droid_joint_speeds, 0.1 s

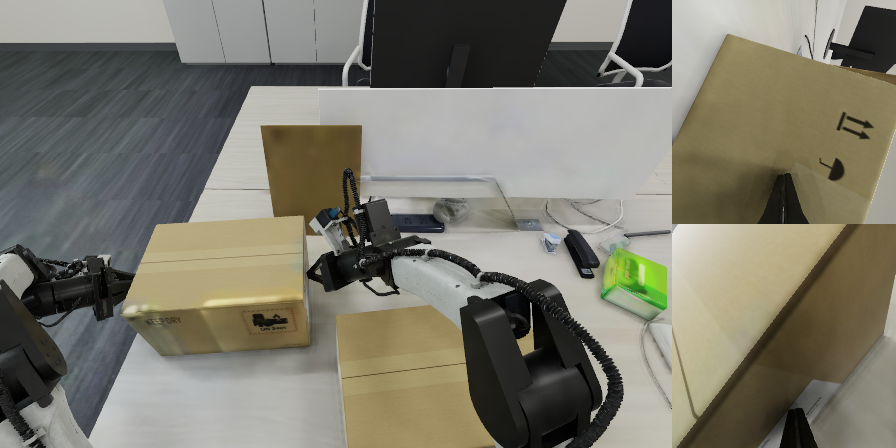R joints 23 118 86 -17 -39 0, 439 66 115, 23 78 -58, 68 -56 -48, 0. L joints 42 133 107 -75 68 -1, 414 397 119, 57 -73 -37, 41 -14 90, 0. Camera 4 -4 693, 71 3 -71, 3 -100 -1

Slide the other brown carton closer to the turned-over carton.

[-0.15, -0.02, -0.04, 0.03, -0.01, 0.01, 1.00, -0.21, 0.18, 0.34, -0.19, 0.00, 0.08, 1.00]
